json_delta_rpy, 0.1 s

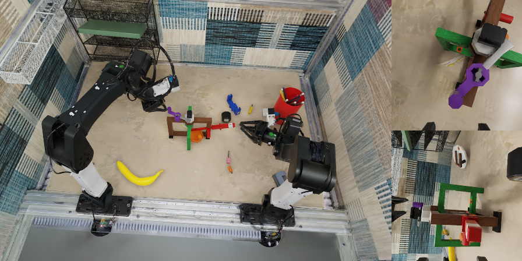R 314 -208 122, 46 87 -17, 8 -23 -97, 36. L 331 109 215, 17 -47 -87, -94 -35 1, 33. Camera -184 -28 946, 49 1 -87, 6 -100 2

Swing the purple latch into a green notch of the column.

{"right": {"position": {"x": 0.8, "y": 0.8, "z": -3.0}, "rotation": {"roll": 0.0, "pitch": 0.4, "yaw": 0.0}}, "left": {"position": {"x": 0.9, "y": 0.0, "z": -1.7}, "rotation": {"roll": 0.2, "pitch": 0.1, "yaw": 0.1}, "grip": 0.37}}
